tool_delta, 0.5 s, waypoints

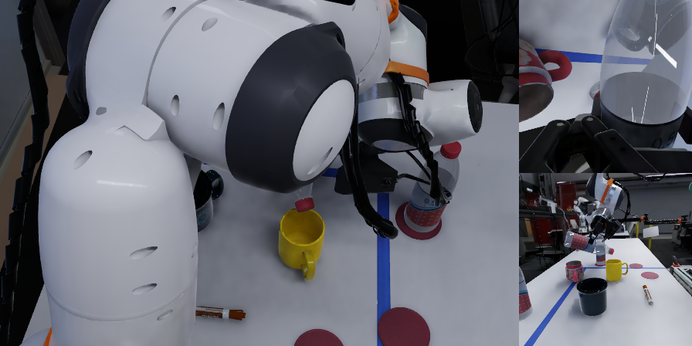R 44 750 629, -70 63 34, -72 -56 -41, 67. Camera 938, 0 80 60, 100 0 0

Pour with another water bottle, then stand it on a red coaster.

R510501500503504504460
